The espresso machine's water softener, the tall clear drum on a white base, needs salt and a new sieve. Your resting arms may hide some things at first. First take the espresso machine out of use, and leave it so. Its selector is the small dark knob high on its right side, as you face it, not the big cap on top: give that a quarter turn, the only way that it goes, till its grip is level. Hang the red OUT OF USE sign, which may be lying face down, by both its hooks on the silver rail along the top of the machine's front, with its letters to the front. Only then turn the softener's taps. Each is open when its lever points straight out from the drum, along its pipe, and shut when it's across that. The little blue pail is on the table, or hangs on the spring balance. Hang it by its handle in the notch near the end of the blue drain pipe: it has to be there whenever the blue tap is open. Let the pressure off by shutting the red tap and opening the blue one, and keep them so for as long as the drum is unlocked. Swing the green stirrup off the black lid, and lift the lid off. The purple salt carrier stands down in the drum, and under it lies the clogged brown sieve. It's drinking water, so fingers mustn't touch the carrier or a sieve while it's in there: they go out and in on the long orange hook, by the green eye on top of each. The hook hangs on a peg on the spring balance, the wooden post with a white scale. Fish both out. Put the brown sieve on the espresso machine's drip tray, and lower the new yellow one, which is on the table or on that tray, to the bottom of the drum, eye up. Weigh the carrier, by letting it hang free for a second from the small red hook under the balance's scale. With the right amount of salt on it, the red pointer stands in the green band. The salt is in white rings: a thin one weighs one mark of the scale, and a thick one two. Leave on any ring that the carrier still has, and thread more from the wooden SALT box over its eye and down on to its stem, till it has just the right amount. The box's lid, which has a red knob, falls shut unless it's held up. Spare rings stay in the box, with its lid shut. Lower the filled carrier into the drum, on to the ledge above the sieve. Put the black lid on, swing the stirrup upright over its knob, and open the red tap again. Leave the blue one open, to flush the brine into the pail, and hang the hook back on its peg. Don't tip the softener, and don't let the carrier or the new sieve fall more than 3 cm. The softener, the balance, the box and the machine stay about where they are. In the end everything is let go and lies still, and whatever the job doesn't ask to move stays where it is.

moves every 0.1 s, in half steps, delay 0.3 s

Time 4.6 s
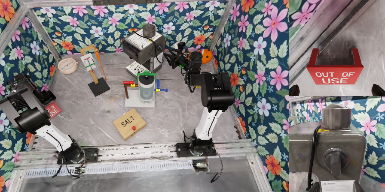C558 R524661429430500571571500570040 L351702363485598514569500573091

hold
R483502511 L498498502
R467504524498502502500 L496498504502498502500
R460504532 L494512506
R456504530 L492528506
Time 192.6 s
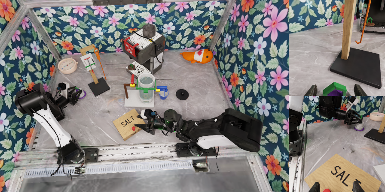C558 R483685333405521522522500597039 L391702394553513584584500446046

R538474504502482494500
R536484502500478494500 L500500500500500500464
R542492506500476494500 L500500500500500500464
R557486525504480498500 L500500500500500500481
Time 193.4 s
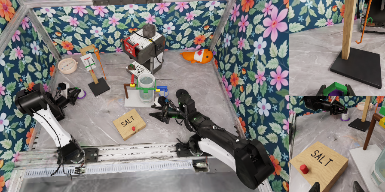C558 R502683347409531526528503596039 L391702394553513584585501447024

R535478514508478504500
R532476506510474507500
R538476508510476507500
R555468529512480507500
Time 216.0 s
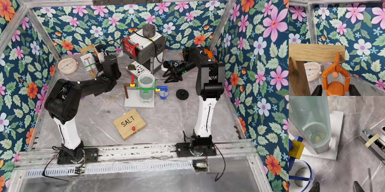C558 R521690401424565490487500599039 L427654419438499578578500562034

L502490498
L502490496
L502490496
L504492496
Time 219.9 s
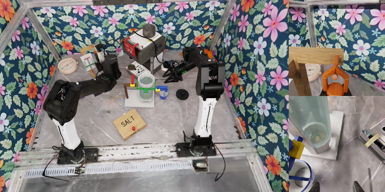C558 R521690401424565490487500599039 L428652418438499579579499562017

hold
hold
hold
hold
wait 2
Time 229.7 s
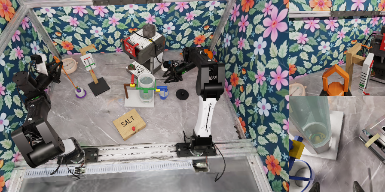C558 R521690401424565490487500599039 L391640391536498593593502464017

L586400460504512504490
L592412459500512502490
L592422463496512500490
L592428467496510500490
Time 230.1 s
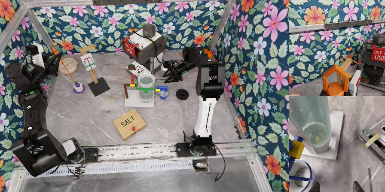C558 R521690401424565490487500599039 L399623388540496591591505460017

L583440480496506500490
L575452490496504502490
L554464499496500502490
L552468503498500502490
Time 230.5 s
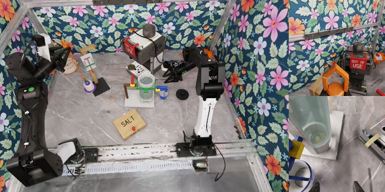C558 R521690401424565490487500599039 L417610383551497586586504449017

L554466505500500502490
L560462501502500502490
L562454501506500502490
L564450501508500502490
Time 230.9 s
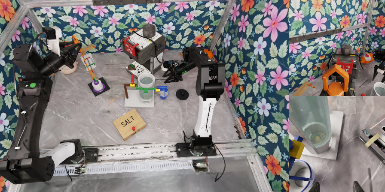C558 R521690401424565490487500599039 L431605382557501582582501443017

L560452503508500500490
L560452505506502500490
L560450507506502498490
L560448505508502498490
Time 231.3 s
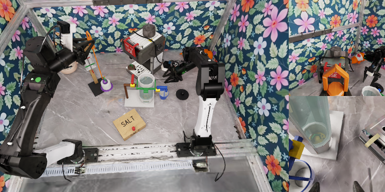C558 R521690401424565490487500599039 L445601382563503578578500437017

L564448503508502496490
L566446501508502496490
L564444503506504494490
L562444505506504494490
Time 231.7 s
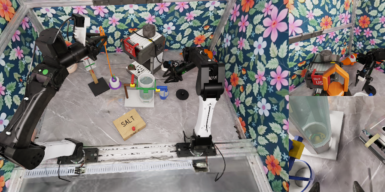C558 R521690401424565490487500599039 L458598383567505574574499433017

L564444505506504494490
L564446501506504494490
L566446501506506494490
L564448501506506494490
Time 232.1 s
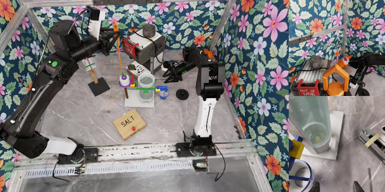C558 R521690401424565490487500599039 L471593383571506570570499429017

L560448501506504494490
L540458500504502494490
L532462498506502492490
L526464497508504492490
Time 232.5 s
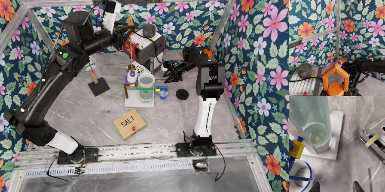C558 R521690401424565490487500599039 L484588384575506566566500425017

L532466496508506492490
L530466498510506493490
L522466497508504492490
L510466497508502492490
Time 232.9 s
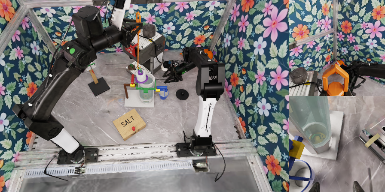C558 R521690401424565490487500599039 L491586385576506564564500424017

L504470494509502490490
L500478494509500490490
L498486494509500490490
L496490496511500491490
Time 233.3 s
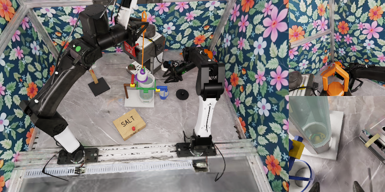C558 R521690401424565490487500599039 L495586385578506562563500422017

L492478492511500491490
L487460485515500489490
L483442481517500485490
L483442483517500485490
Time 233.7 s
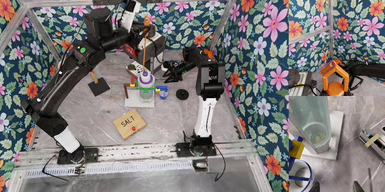C558 R521690401424565490487500599039 L497591386578509562562499422017

L483444483515500487490
L483446483515500487490
L483450485515500487490
L489460489511500491490
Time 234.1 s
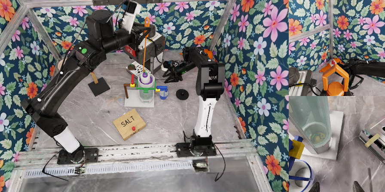C558 R521690401424565490487500599039 L498592386578509562562499422017

L494478498506500494490
L502496504
L504504506
L504506506
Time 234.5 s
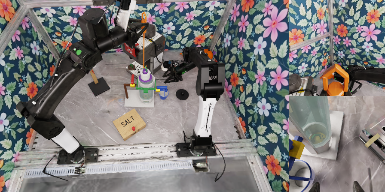C558 R521690401424565490487500599039 L495585384578501562562500422017

L504506506
L504506504
L506504502
L506506504
L504506504
L502506504
hold
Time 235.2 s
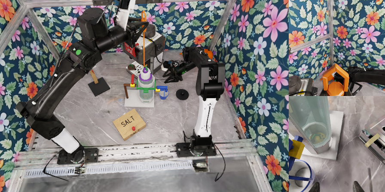C558 R521690401424565490487500599039 L495584384578500562562501422017

hold
hold
L506510504
L512518509496500504490
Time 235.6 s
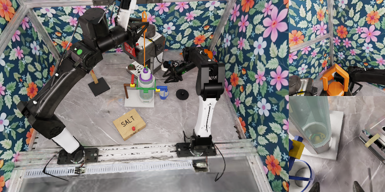C558 R521690401424565490487500599039 L496585384579501562562500421017

L515524511
L515526511496500504490
L512528509496500504490
L510528507496500504490
L506530502
L502532498498500502490
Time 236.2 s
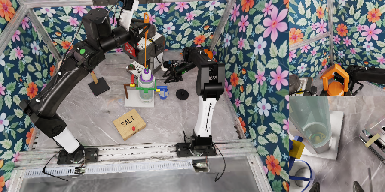C558 R521690401424565490487500599039 L497587386579502562562500421017

L500548498
L494554492502498498490
L489546485506498494490
L487530483511498491490
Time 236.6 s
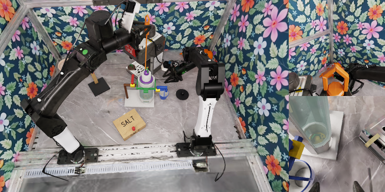C558 R521690401424565490487500599039 L498592387579505562562500421017

L487516481513498489490
L487516481515498489490
L489520481513500489490
L489526483513498489490
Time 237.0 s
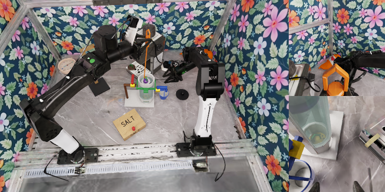C558 R521690401424565490487500599039 L499606387579509561562499421017

L489528485511498489490
L489528485511498491490
L489526485511498491490
L487524485513498489490
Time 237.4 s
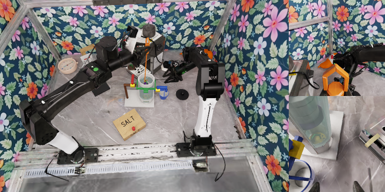C558 R521690401424565490487500599039 L498615386579507561561499421017

L489520485511498491490
L489518487511498491490
L489510489510498493490
L491512489508498492490
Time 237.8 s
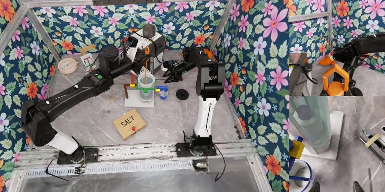C558 R521690401424565490487500599039 L498624386579506561561499421017

L491520489504498496490
L492530492
L492528492
L494524492
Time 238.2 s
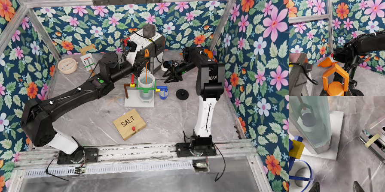C558 R521690401424565490487500599039 L498628386579501561561500421017

L494522492
L494524492
L494524492
L494524492
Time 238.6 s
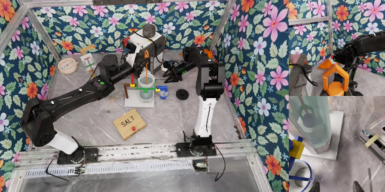C558 R521690401424565490487500599039 L498628385579498561561501421017

L494522494496498504490
L496518496
L492510498
L490504495498502504490
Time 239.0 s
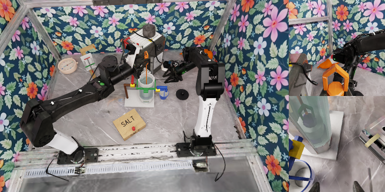C558 R521690401424565490487500599039 L497629385579499561561501421017

L481502489
L473506485
L471514482496502506490
L471516486496502506490
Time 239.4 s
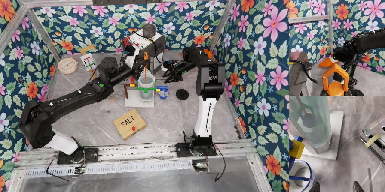C558 R521690401424565490487500599039 L496629384579499562562501421017

L486520497496500506490
L500524504494500506490
L504526508494500506490
L503526510494500506490
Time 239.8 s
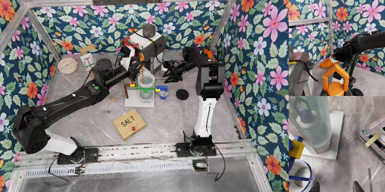C558 R521690401424565490487500599039 L492628380579497562562501421017

L501526510494500506490
L503526510494500506490
L502512506496500504490
L498496504498500502490
L498478502
L498460502
L498448500
L496436500
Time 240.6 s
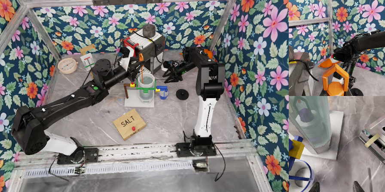C558 R521690401424565490487500599039 L492628380579497562562501421017

L496464500
L498490502496500504490
L500508504496500504490
L502510506496500504490
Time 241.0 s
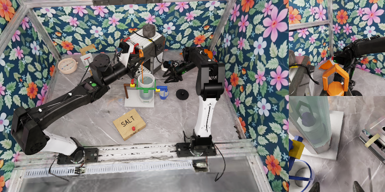C558 R521690401424565490487500599039 L492622380579497562562501421017

L504512508
L504512506
L504512506
L504512508
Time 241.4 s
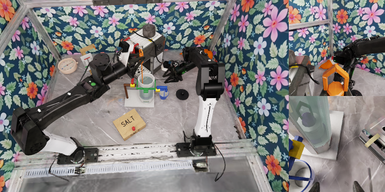C558 R521690401424565490487500599039 L492622380579498562562501421017

L502512508
L504512508
L504512506
L502510506
L500506504
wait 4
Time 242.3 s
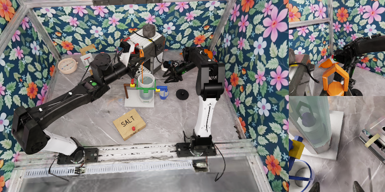C558 R521690401424565490487500599039 L492623381578499562562501422017

R530504496498510498500 L504478502
R560506493498522496500 L508454504498500502490
R567504491498524494500 L510444505
R580496494502530492500 L506428500
R582494496507532490500 L504432498
R583500488505532490500 L506436500
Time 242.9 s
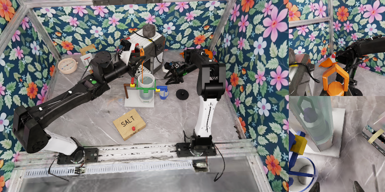C558 R525693399424565491491503600039 L493620382579501562562500421017

R589506483505534488500 L504440500498494502490
R587510479505536488500 L498446500496490502490
R584510472503534488500 L496452502496486502490
R584510472505534486500 L486462499496478500490
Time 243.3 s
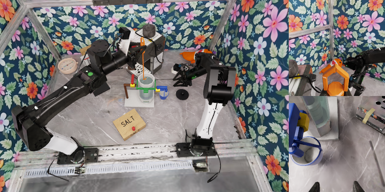C558 R537693397426567503507504600039 L494608383578498562562501422017

R584512472505534486500 L476470499496472500490
R584514466503534486500 L468476498496466498490
R565528481505532488500 L456474500498456496490
R544544494505528488500 L448466501502450494490
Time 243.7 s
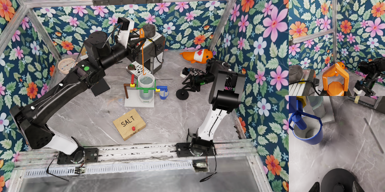C558 R550695391430570515525504597039 L493601383575499567567501425017

R518546509505520490500 L446472505502444494490
R503538522507512490500 L445478511502440494490
R503518526508508492500 L441472513502440492490
R501508520506504494500 L437468513505438488490
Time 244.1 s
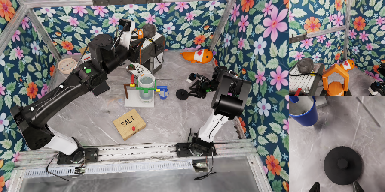C558 R558700385436573525540504592039 L491602385561502579579501439017

R503504512504504496500 L435474515505438490490
R504504506 L437486515503438490490
R502506504 L433510521502440494490
R502506502 L429528524500442496490
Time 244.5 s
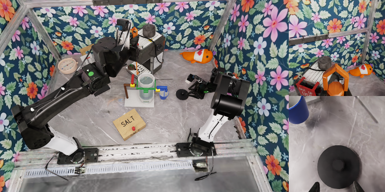C558 R558703388439574529543501590039 L485600386538501592592501462017

R502504500 L439530519500452496490
L437542517500458496490
L431548518502460494490
L421550518504460492490
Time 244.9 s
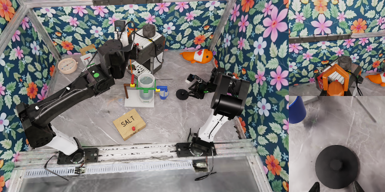C558 R559704388439574530544500590039 L476603389513500599599501487017

L423546520507460490490
L429540516507462490490
L433542517507464490490
L447536513506470492490
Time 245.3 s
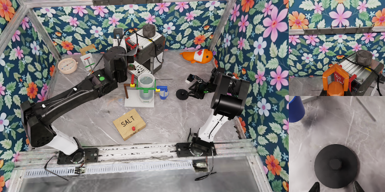C558 R559704388440574530544500590039 L468614394494502600600504506017

L449546515504470492490
L447552517504468494490
L437562521504464494490
L451544513504472494490
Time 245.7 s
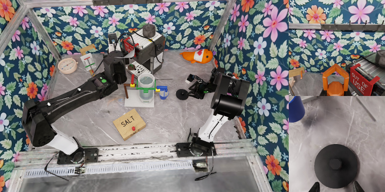C558 R559704388440574530544500590039 L459621397478501598598503522017

L451544511504472494490
L449544511504470494490
L439558517504464496490
L453548512502472498490
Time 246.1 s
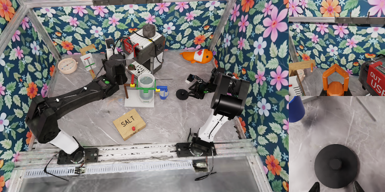C558 R559704388440574530544500590039 L451630401465500594593503535017

L453550512502474498490
L451544509504474496490
L447548513504472496490
L455546510502476498490
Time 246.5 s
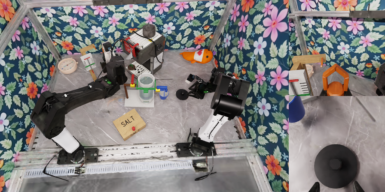C558 R559704388440574530544499590039 L445638404453500588588503547017

L467536512502484498490
L475524515502488498490
L479520517502492498490
L483520517502494498490
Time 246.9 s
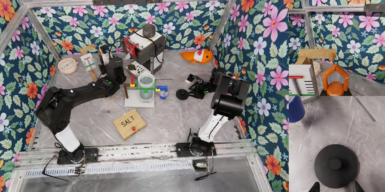C558 R559704388440574530544499590039 L437645407442500582582502558017

L489514515
L491508514
L491506514
L493504516
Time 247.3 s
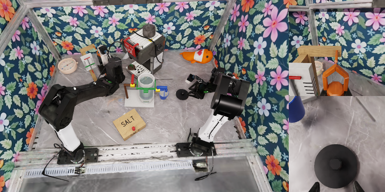C558 R559704388440574530544499590039 L434649410439499579579502561017

L493504516
L497502514
L500498508
L504496506
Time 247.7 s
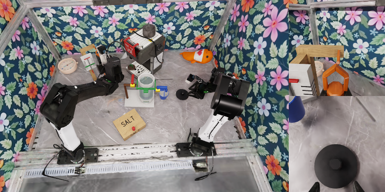C558 R559704388440574530544499590039 L432650412438499578578502562017

L504494504
L504494504
L504494504
L504494502
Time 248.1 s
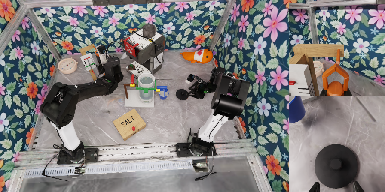C558 R559704388440574530544500590039 L431651413438500579579502562017

L502496502
hold
hold
hold
hold
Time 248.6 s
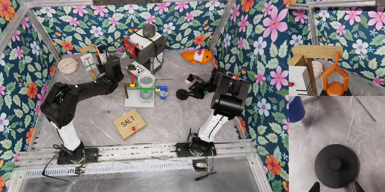C558 R559704388440574530544500590039 L431650413438499579579500562017

hold
L502502500
L498502506
L493502510
R500502502 L491502514
R500506502 L489500513
R487520509 L491500510
R475536515 L496500504
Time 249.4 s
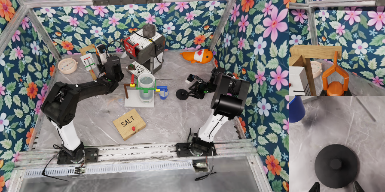C558 R559704388440574530544500590039 L431651414438499579579500562017

R467544520
R469550524
R481546525
R489542523500506498500
